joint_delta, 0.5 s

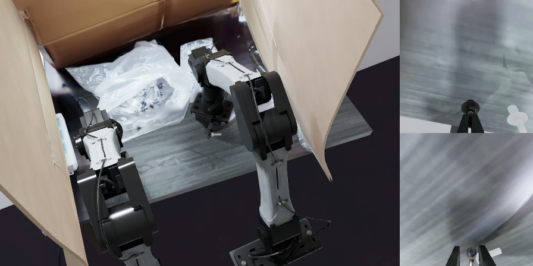R joints -1 118 83 -58 -2 43, 368 -149 19, -5 4 -100, -70 -72 0, 20. L joints -2 100 63 -53 -1 -10, 295 140 32, -1 1 -100, 13 -99 -1, 5. Camera -188 130 1048, 46 -20 -86, -41 -91 0

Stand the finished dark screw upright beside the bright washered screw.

R500507500499499490499 L500500500500500500495
